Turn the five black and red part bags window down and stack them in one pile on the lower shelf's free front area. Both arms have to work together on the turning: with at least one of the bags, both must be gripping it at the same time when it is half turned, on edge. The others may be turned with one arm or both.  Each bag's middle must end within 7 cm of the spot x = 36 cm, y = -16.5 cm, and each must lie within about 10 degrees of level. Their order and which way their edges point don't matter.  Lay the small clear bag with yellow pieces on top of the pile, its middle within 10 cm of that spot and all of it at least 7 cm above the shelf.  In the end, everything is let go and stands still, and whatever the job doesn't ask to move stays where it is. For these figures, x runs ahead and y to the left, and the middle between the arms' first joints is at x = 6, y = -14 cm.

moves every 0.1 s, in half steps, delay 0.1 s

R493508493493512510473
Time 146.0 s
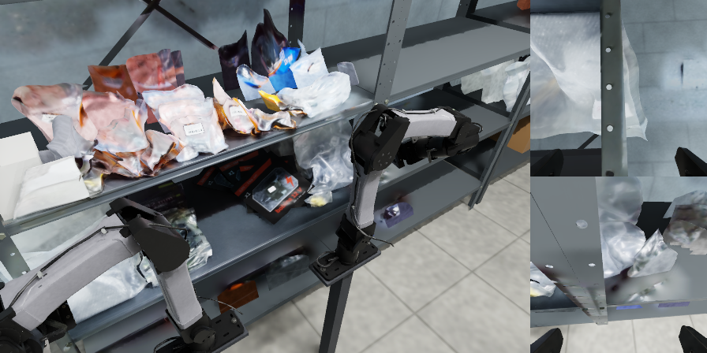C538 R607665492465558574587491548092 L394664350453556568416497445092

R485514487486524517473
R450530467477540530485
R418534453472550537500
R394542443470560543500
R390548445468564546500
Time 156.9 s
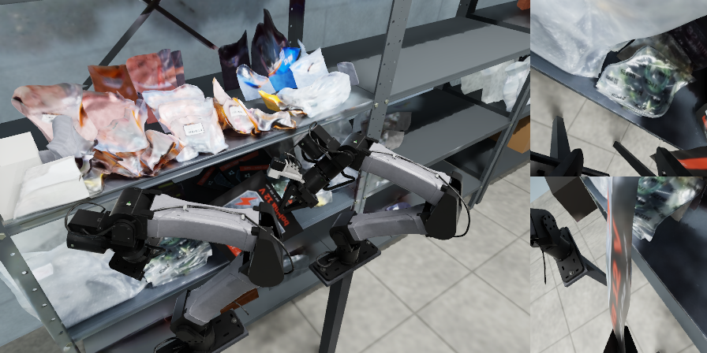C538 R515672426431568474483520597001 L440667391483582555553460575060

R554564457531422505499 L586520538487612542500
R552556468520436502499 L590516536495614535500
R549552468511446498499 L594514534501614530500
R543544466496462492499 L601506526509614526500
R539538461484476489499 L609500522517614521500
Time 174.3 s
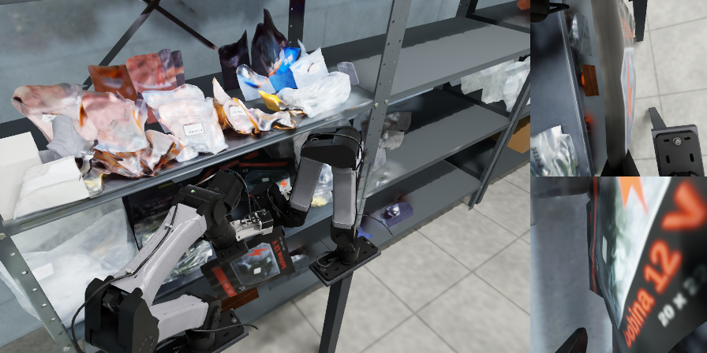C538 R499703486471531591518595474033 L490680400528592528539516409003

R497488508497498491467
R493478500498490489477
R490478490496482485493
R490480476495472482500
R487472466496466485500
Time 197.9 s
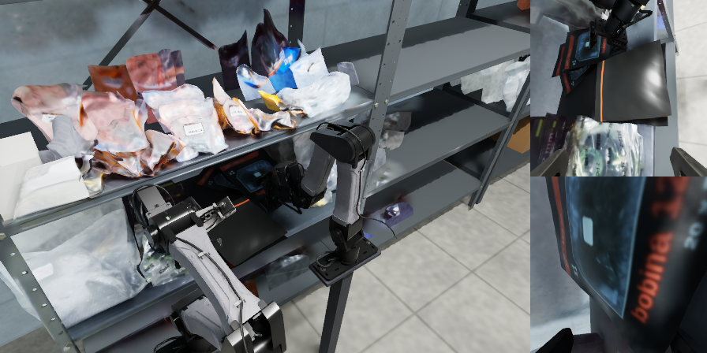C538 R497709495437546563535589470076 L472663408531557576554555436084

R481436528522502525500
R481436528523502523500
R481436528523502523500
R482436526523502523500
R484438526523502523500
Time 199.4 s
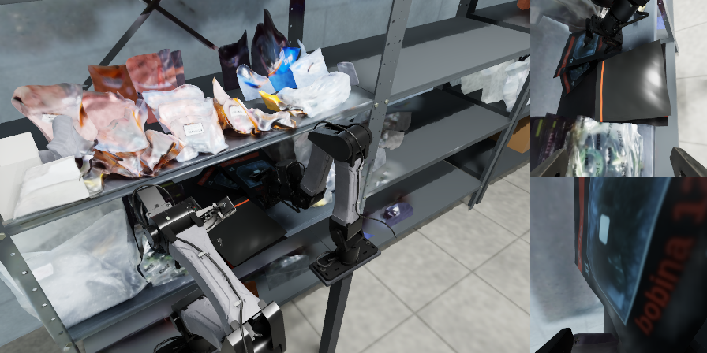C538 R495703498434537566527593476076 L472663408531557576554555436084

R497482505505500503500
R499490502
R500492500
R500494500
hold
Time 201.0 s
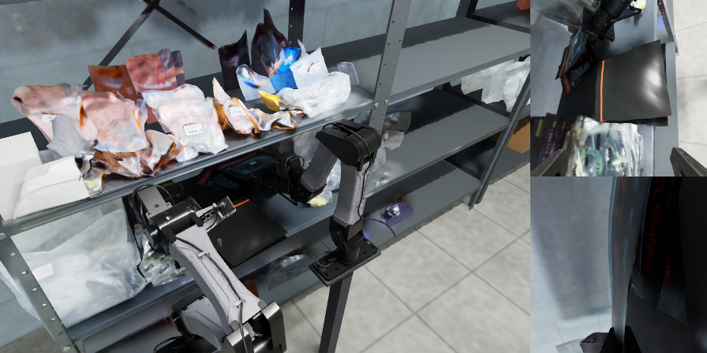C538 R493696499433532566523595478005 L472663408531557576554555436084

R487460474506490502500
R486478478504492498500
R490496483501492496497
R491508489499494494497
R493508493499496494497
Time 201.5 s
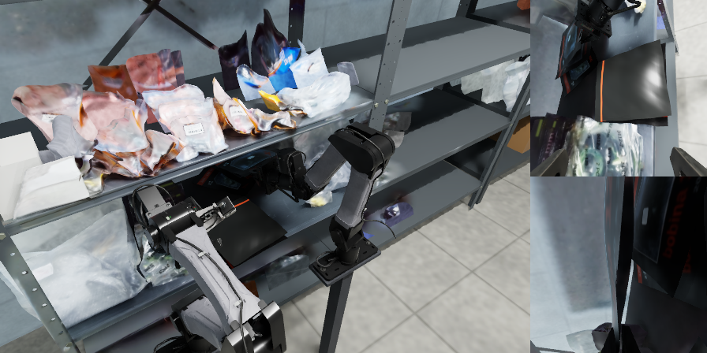C538 R493689497430529566522596481004 L472663408531557576554555436084

R493506493501496496497
R491506492501496496497
R492504494
R495502497
hold
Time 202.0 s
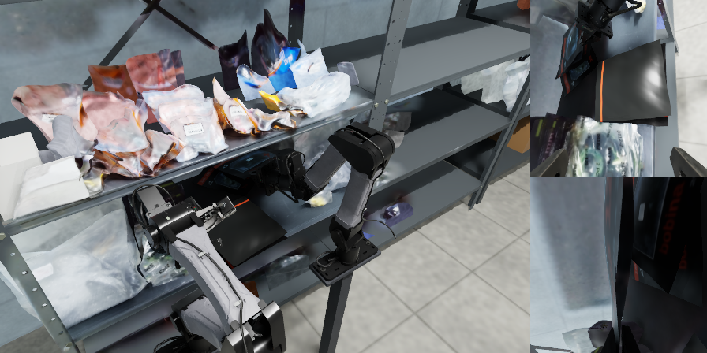C538 R492690496430531564524595481004 L472663408531557576554555436084

hold
hold
R511512498510504478497
R525524493520508453497
R532514476536508435497
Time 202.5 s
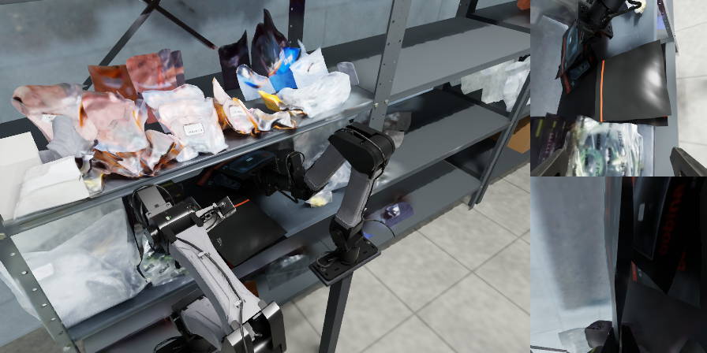C538 R492691495431533565529594483004 L472663408531557576554555436084

R536494462548508424497
R544480455554510418497
R555482453556512412497
R570490459555516407497
R581494461555518404497
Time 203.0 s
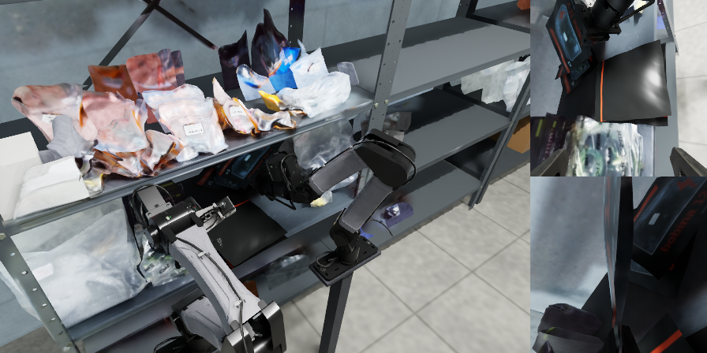C538 R494686482444536574567572516004 L472663408531557576554555436084

R586500465553518400497
R590504465550516396497
R588508468547512394497
R586508467547510394497
R579508470545506397497
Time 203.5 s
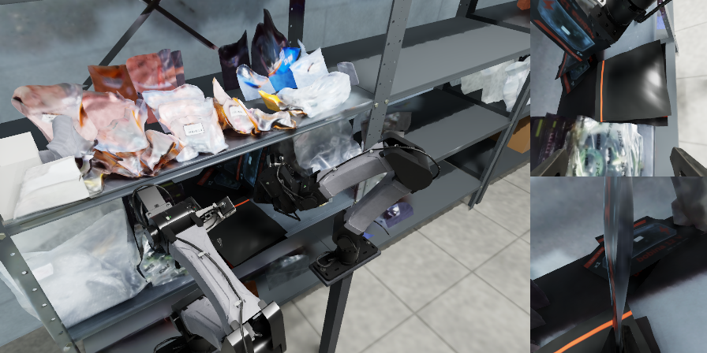C538 R501684471461537584592521534004 L472663408531557576554555436084

R575506472544502399497
R569506478543500400497
R565506480543496400497
R560506481542494405497
R559502482542494408497
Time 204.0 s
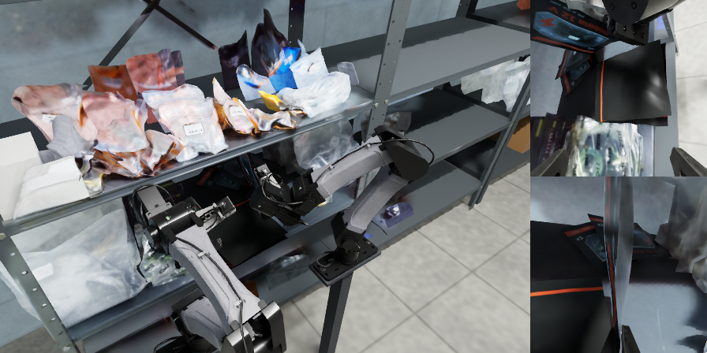C538 R505684462469538587586472543004 L472663408531557576554555436084

R555498484545494412497
R552494485547494418497
R550494484554490423497
R544492482560486425497
R536494479567480428497
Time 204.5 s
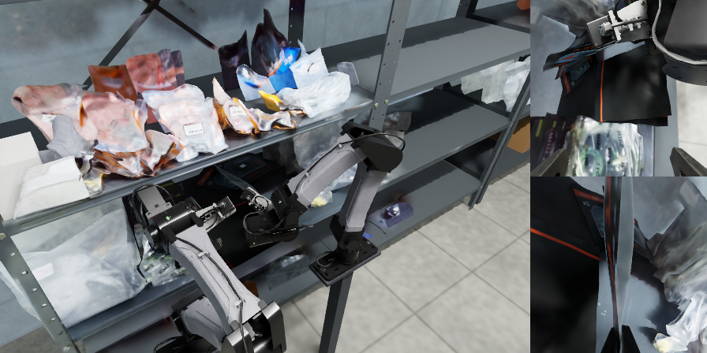C538 R507689454476537590556430544004 L472663408531557576554555436084

R526492477571474430497
R518494474572468435497
R509496470571464440497
R504504476560466452497
R501512481551470462497
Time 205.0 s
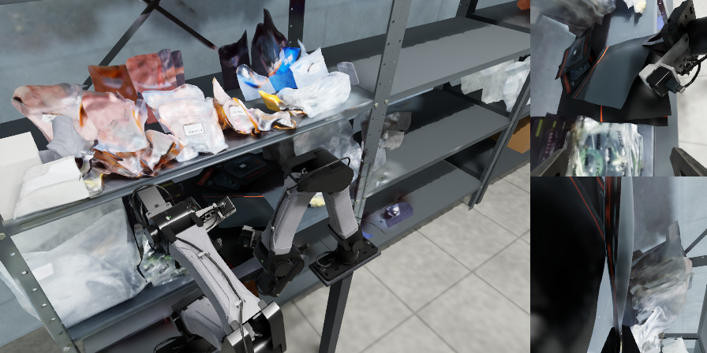C538 R509698445472517595518404522004 L472663408531557576554555436084

R501510496538480473497
R502510501533486477497
R504500508528490478497
R504496508526492477497
R504488508522494479497
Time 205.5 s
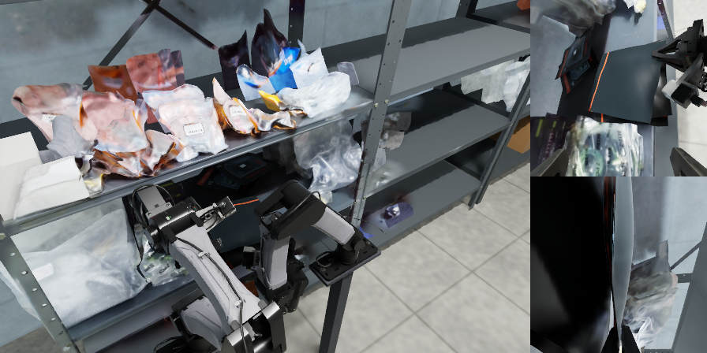C538 R509705442465506594509401509004 L472663408531557576554555436084

R504484508520494478497
R506482509518494481497
R506482509517494480497
R506482509518494478497
R506482509518494478497
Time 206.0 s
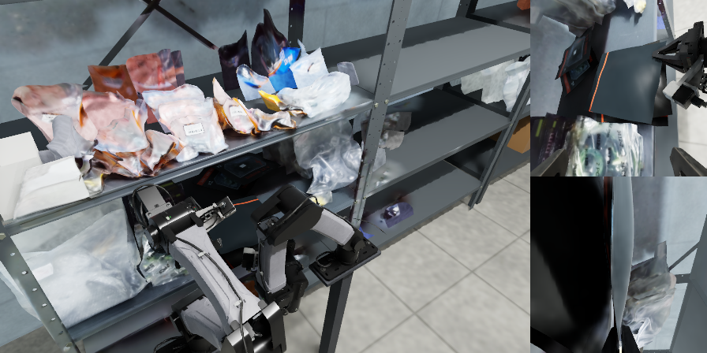C538 R509706442465504594509401508004 L472663408531557576554555436084

R507482507518494478497
R505482506515496481497
R504484505512498486497
R503486502508500489497
R503488502506500492497
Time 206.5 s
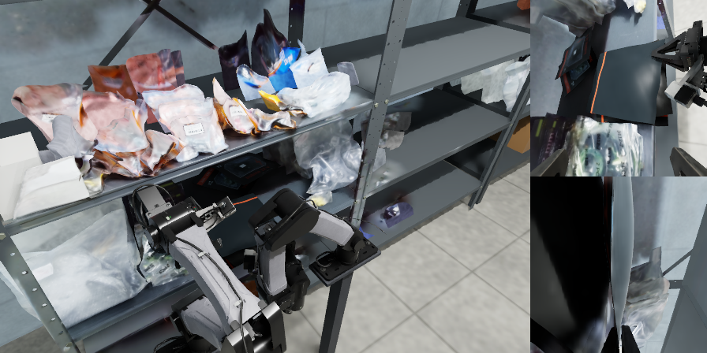C538 R509705443462501593503400503004 L472663408531557576554555436084

R503490502505502493497
R503492502
R503494502
R503494502
R503496502
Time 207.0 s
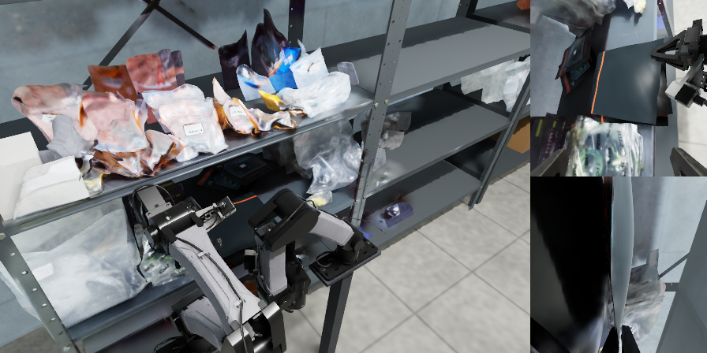C538 R509704443462501592501400501004 L472663408531557576554555436084

R504496501
R504496501
R504496501
R503496502
R502496501
R502496501
R502496501
R502496501
R502496501
R500496500501500498540 L500500500500500500475
R500496500501500498540 L500500500500500500475
R500496500501500498528 L500500500500500500487
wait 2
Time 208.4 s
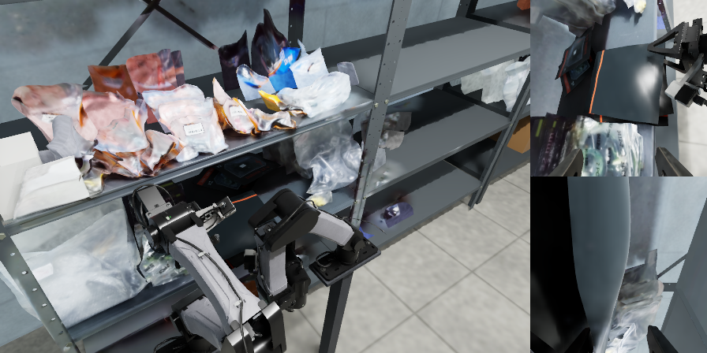C538 R509704443462500593499400500044 L472663408531558576554555436060

hold
hold
hold
R506500499499504502500
R513500499499506502500
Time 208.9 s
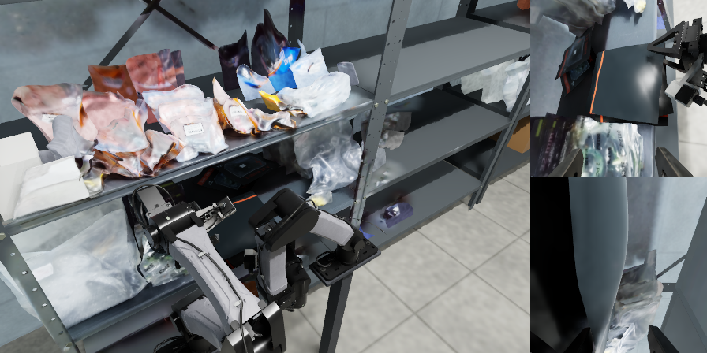C538 R509703443462500593499400500044 L472663408531558576554555436060

R522498486500510500500
R531498473501510498500
R541498458498512499500
R549496451497516500500
R562486467478538511500 L491502503497490498500
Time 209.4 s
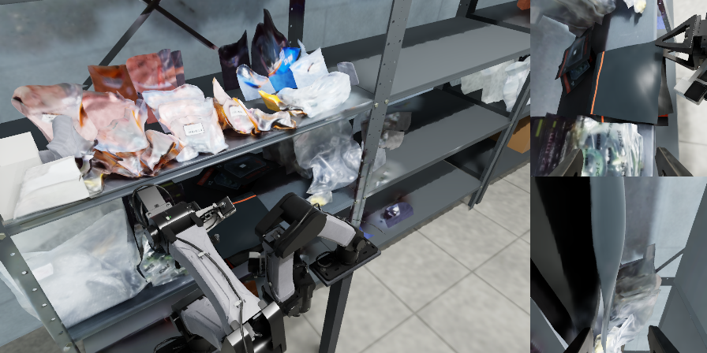C538 R513703439464500593500400500044 L472663408531558576554555436060

R572478484461558521500 L480504508493482495500
R580468512445576530500 L473508518486468488500
R582468526437584534500 L468508529483458483500
R582474543436588533500 L479510541482454477500
R581476549437586531500 L483514552482448473500
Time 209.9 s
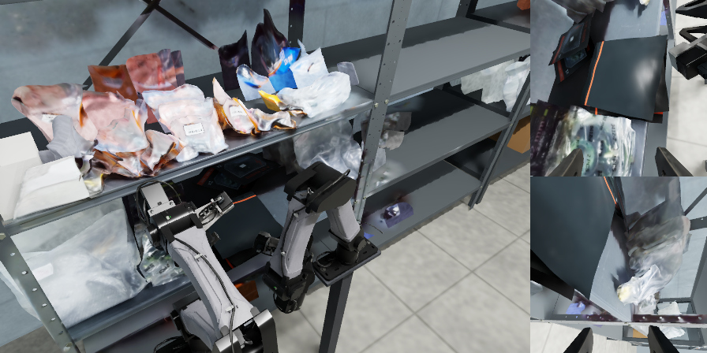C538 R526697438498527596528408527044 L471664409527562573564545438060

R582482554442582530500 L493518566486442468500
R577486554447578531500 L495520577488434465500
R577490551456576532500 L501516593490424462500
R572492548462574534500 L503512607494416459500
R570494539470570535500 L516510621499406456500
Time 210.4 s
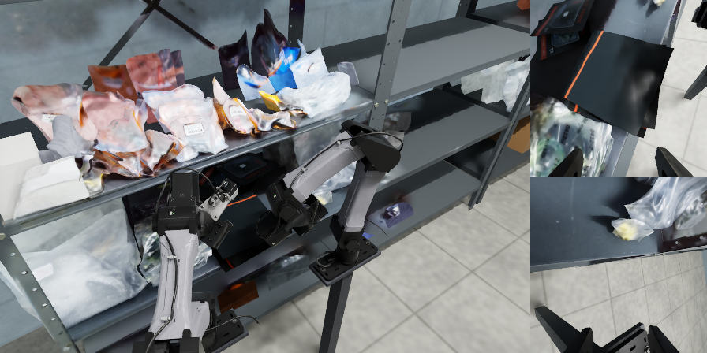C538 R542692450535567565573436526044 L477669416523569568583523449060

R568496535476568534500 L527508629505400455500
R564500527483564532500 L542506636511394456500
R559504524487564532500 L551504640518390457500
R550508520491564530500 L555494648529388459500
R544510521495564531500 L562478656541386458500
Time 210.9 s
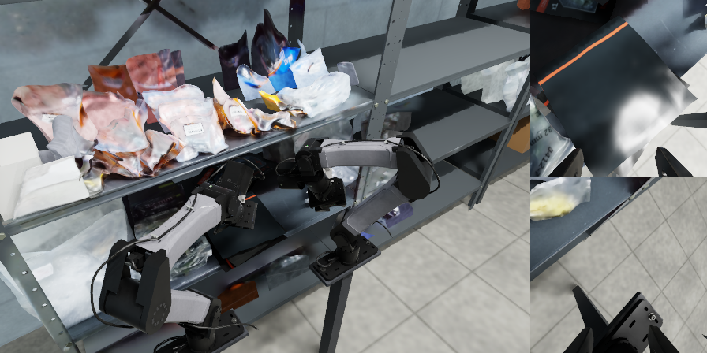C538 R559690455544584530590459483044 L489680434502577563600503493060

R533512526503566531500 L563476661550390459500
R529514532509566533500 L564484659553394462500
R525516542515568535500 L561500657557400464500
R524518553520572534500 L561510654557406467500
R527522563524576532500 L555516655562412467500
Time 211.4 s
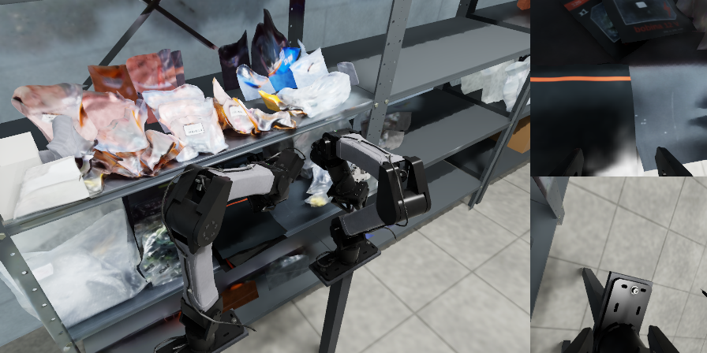C538 R573692450540591496571466438044 L504686462474570567586486548060

R533524572529578528500 L549520654563416466500
R546528578531586526500 L534526650567420464500
R558528584531592522500 L522532647567422464500
R574532590530600521500 L502538640566426461500
R588534598527606517500 L483544637565428460500
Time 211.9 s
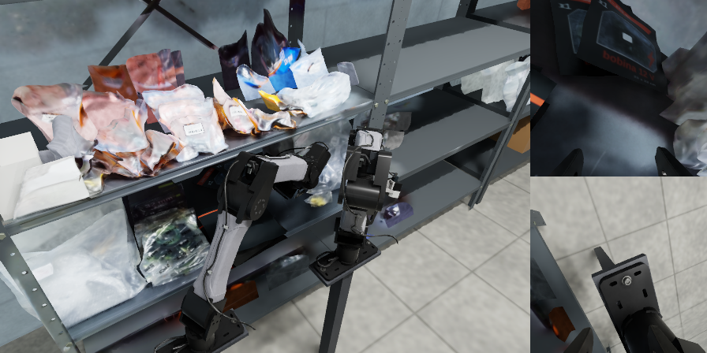C538 R579697447512596474521472406044 L517693493458556571550449570060

R601542600523614516500 L466544612556438466500
R612552598517616514500 L461542595547448472500
R620560591513610509500 L466534552530464485500
R625568582509602508500 L476526524519476494500
R613564569509576501500 L482522502508484503500
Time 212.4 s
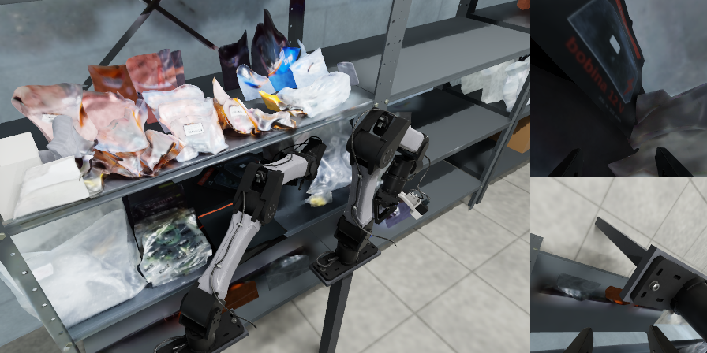C538 R592704455470591472458461418044 L514699515449548572512421561060

R600556555509554494500 L487518498505488506500
R576542545512528486500 L488522496503490509500
R561532538513516482500 L489528495500492510500
R552528534513508482500 L489528495499492512500
R552528531513506482500 L489528495499492512500
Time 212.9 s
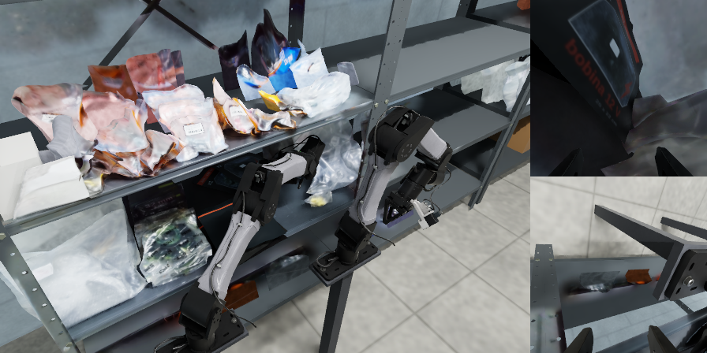C538 R599709458457588479440455434044 L513698516448547572509420559060

R553528532511504481500 L491526496500492510500
R553528529511502481500 L492514497500494507500
R549526527511502481500 L496498499
R540522523511502484500 L497488500
R531516519509502487500 L500492500
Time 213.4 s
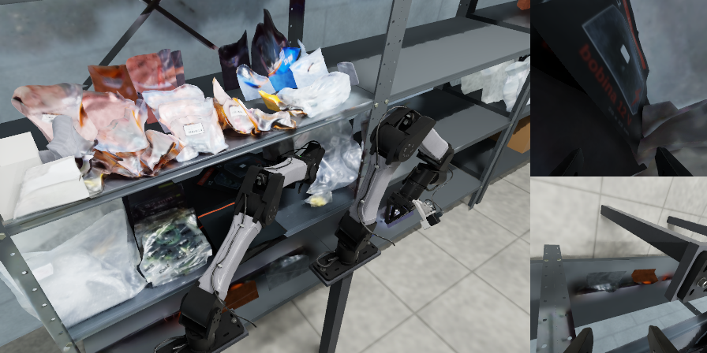C538 R602710460459589482437458434044 L512702516443545569510420559060

R521512515507500490500
R513506509505500493500
R507504505
hold
hold
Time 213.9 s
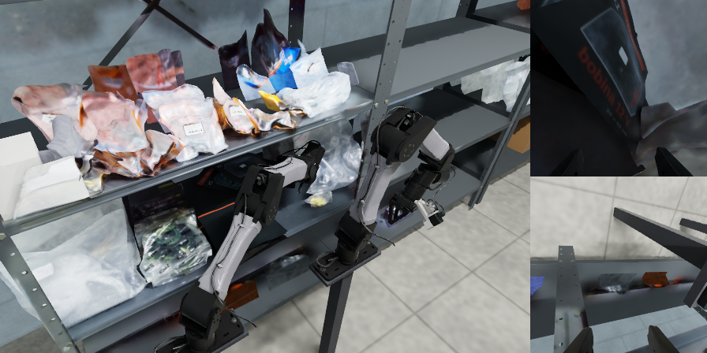C538 R606712462464592485435464433044 L511702516443544569510420559060

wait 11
L500500510508500496500
L500502517515500493500
L494512525523498492500
L488522531527498489500
L484524533526498491500
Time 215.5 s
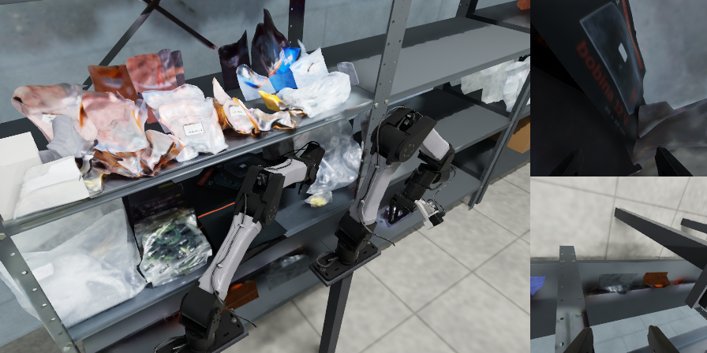C538 R606712463464592485435464433044 L512703517444543571508417556060

L478520536525498493500
L470512540521498495500
L468518539512498496500
L468522539508498499500
L471528538
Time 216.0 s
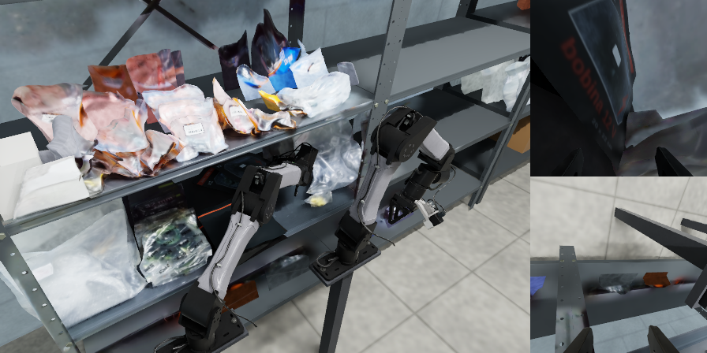C538 R606712463464592485435464433044 L508703522444537575503411546060

L475524539
L479518537504502498500
L488514528
L493516520
L495516514
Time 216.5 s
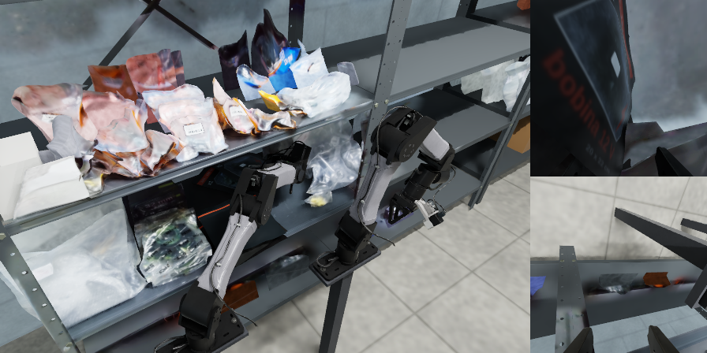C538 R606712463464592485435464433044 L504704527444536575501410544060

L494516513
L494516513
L494516513
L495514511
L494510508
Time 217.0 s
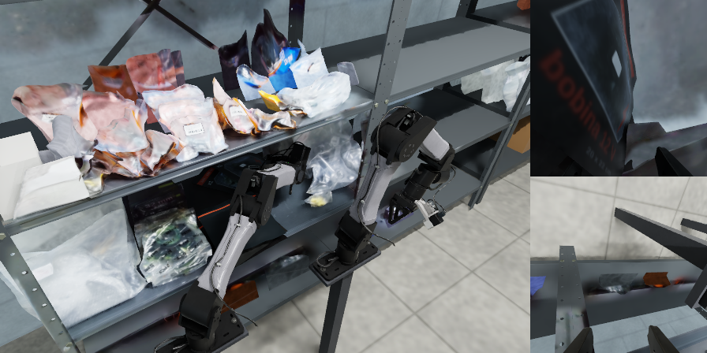C538 R606712463464592485435464433044 L504706528444536575502410544060

L502504504
L506500502
L506502499
L505504496
L504504498
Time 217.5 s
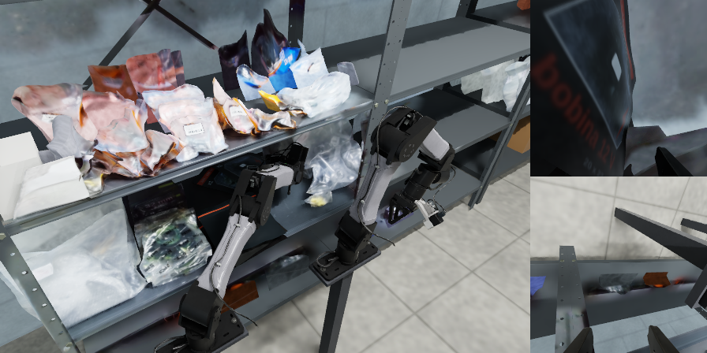C538 R606712462464592485435464433044 L503706529445535575501410543060

L502504497
L500504497
L500504497
L500504497
L500504497
L498504499
L498504499
L498504499
L500504497
hold
L500504497
L498504499
L494490491500494503460
L489478485502490504460
L483458476505486506460
L478436468507480507479
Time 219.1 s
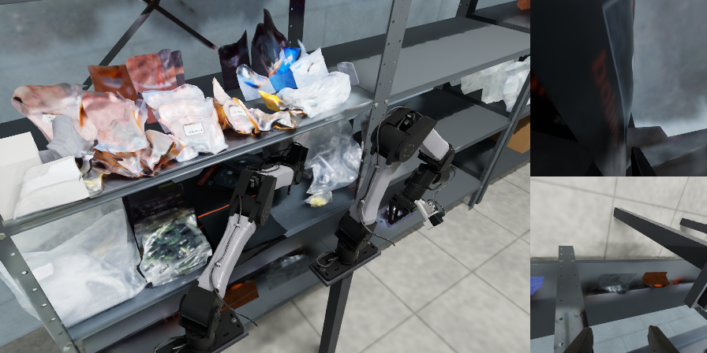C538 R606712462464592485435463433044 L502707528444536575502410544015

L478412465511478508492
L474398457509476511495
L474400460506478512500
L476406461505480511500
L480418469506484509497
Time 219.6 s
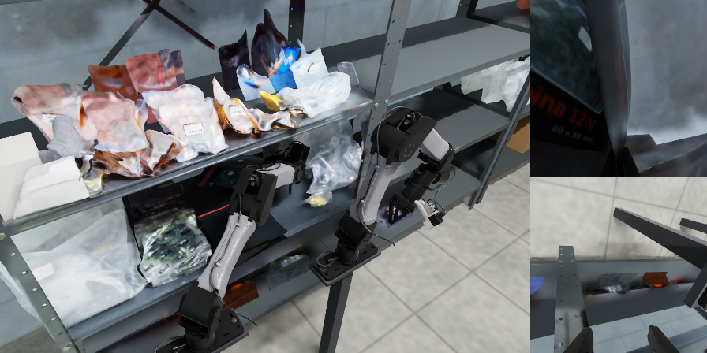C538 R606712462464592485435463433044 L501702526438532572500409540004

L481420475507486507497
L484422477507488507497
L485422480508488506497
L485422480507488507497
L485420480508488506497
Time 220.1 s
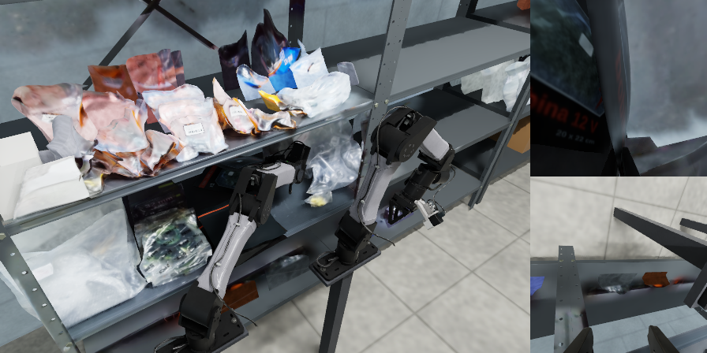C538 R606712462464592485435463433044 L500702525437532571500409541003

L487426481508490506497
L491436489510492502497
L498448499511496498497
L505468503509500497497
L508486506505502496497
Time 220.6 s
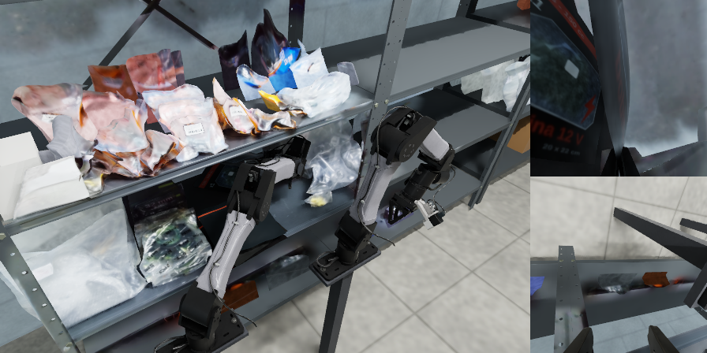C538 R606712462464592485435463433044 L497694522432528567502409540003

L510494507
L508496506
L507496507
L505496506
L504496508
L504496508
L504496508
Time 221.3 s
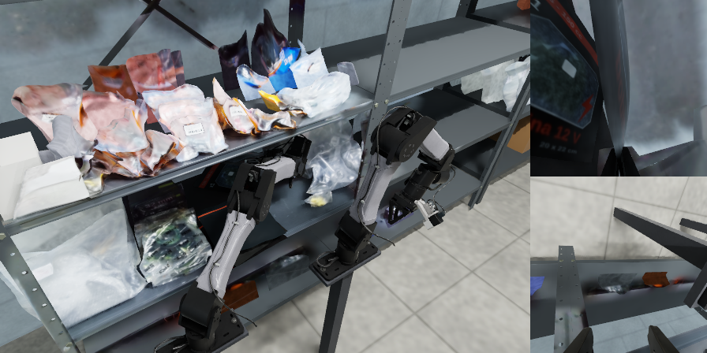C538 R606712462464592485435463433044 L498692522432528568501408539003

L504502505
L502506504
L500508503
L500506503
L500506500
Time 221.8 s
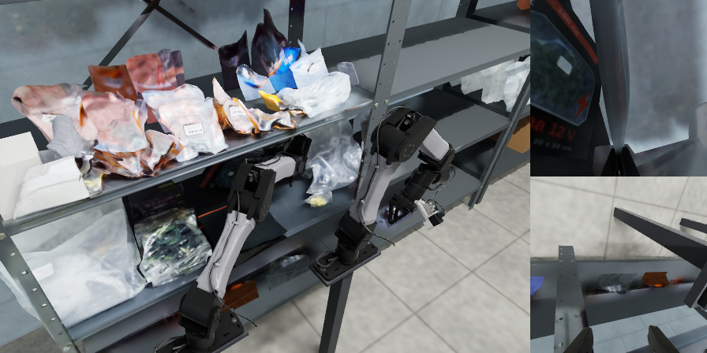C538 R606712462464592485435463433044 L499692522433528569501408538003

L498506499
L498506499
L498506499
L498508499
L498508499
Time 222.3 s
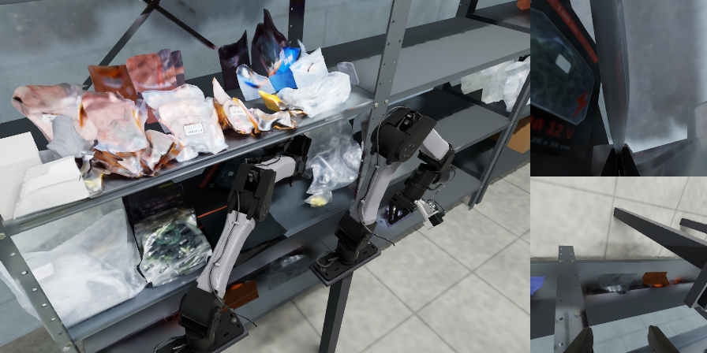C538 R606712462464592485435463433044 L499691523433528569500407538003

L503498485491496516497
L505488472485494529497
L520470443469496552497
L534456419452498572497
L540448397433506585497
L539436388423512590497
L526432386416520590497
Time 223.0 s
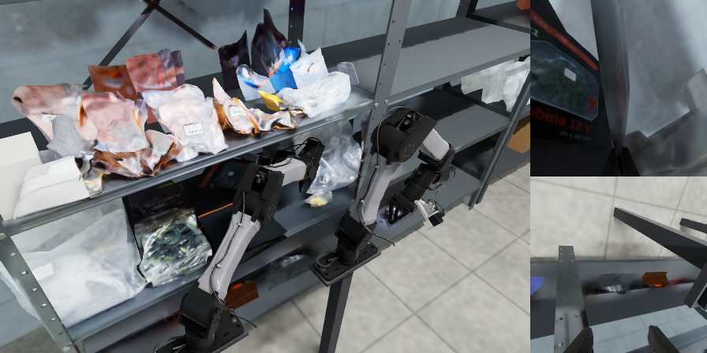C538 R606712462464592485435463433044 L507689513430522568527420554003

L513438390413524590497
L504452393408530590497
L506466397408534590497
L504472396407538591497
L506476397407540591497
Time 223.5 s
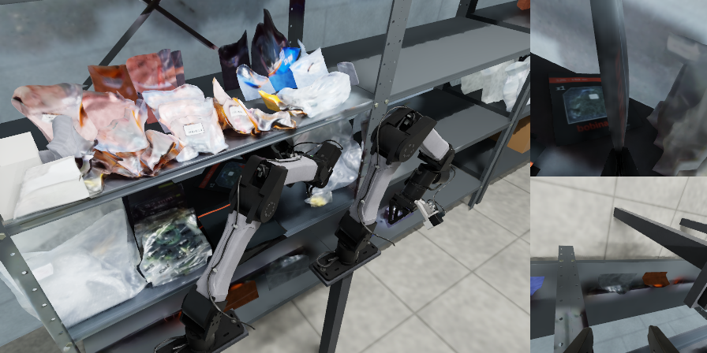C538 R606712462464592485435463433045 L514678494434522572566472569003

L495474392409540595497
L486470388411538599497
L465474378414534603497
L452478376417532605497
L432496370421528606497
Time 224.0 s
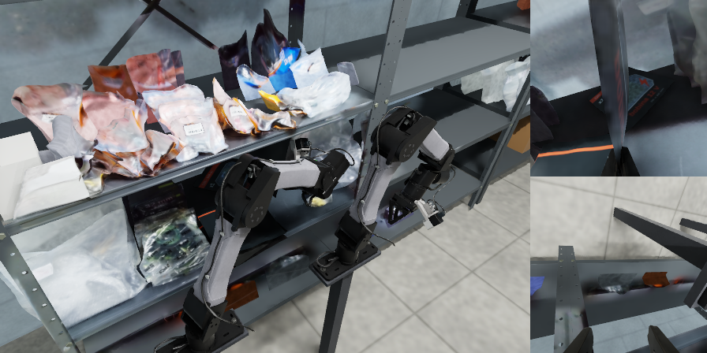C538 R606712462464592485435463433045 L515672474442527577579540546003

L422508367425524604497
L413524369432522601497
L411532372437520597497
L410544377445520589497
L413550383451520581497
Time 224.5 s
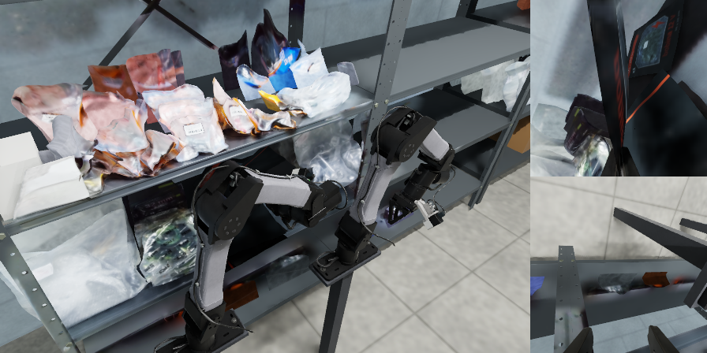C538 R606712462464592485435463433045 L502679447442529576547588502003

L430552408464518565497
L448550432476514552497
L464544460488508538497
L473540476494506530497
L478534487494502525497
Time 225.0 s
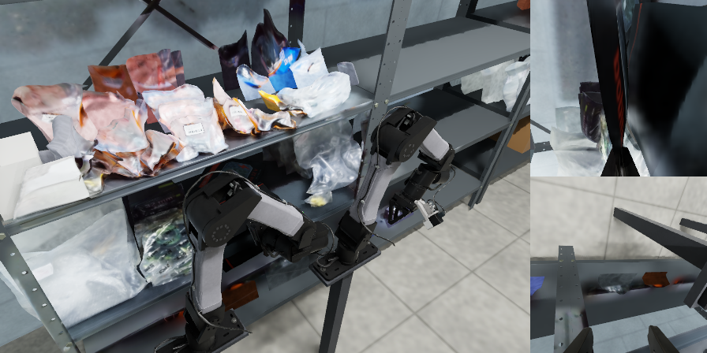C538 R606712462464592485435463433045 L494688435442528576526595485003

L478534490494502525497
L481524492496502524497
L481516492497502522497
L484510491496502519497
L483508493496502519497
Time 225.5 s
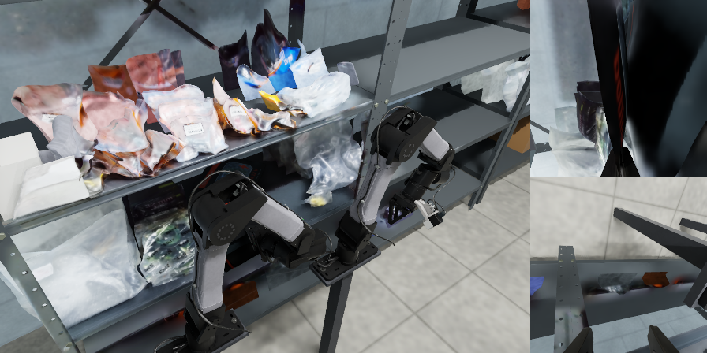C538 R606712462464592485435463433045 L494692434442528576524596484003

L483508493495502521497
L486506492496500519497
L489502495497500515497
L492496494498500510497
L493494495
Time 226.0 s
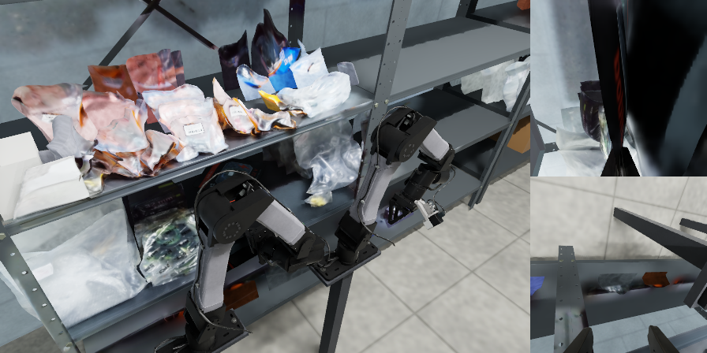C538 R606712462464592485435463433045 L492694434440524577516597483003

L493494495
L497496498
hold
hold
hold
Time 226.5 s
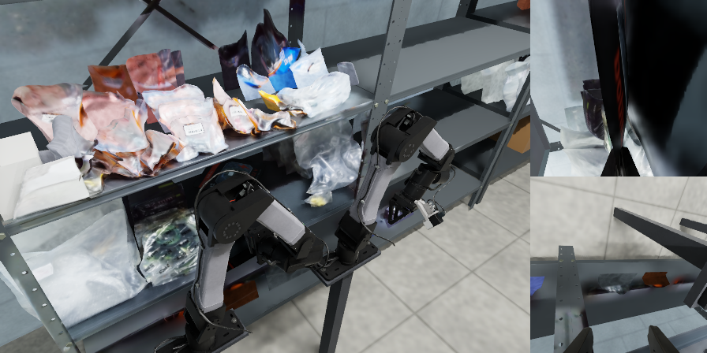C538 R606712462464592485435463433045 L491693433439523576514597482003

hold
hold
L502500501501500496540
L502500501501500496540
L502500501501500496540
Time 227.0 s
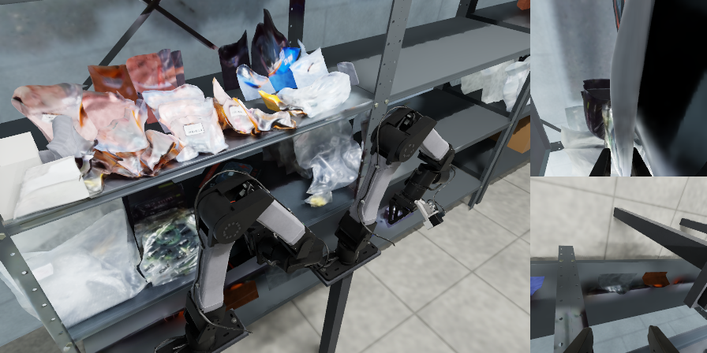C538 R606712462464592485435463433045 L491693433439523576514597482041

L502500501501500496518
L502500501500500497511
L502502501
hold
hold
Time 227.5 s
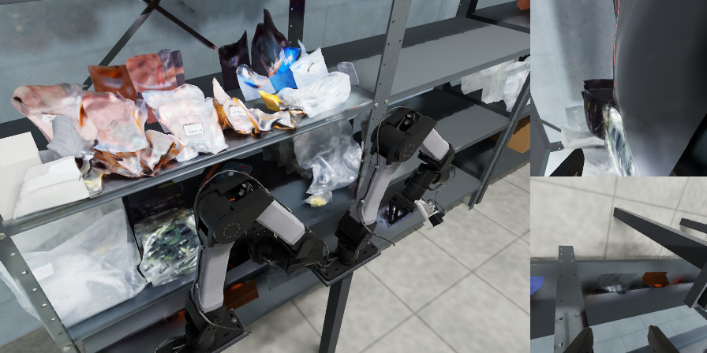C538 R606712462464592485435463433045 L491693433440523576514597482059

hold
L497502498
L496504495
L498502486497498498500
L499504477494498498500
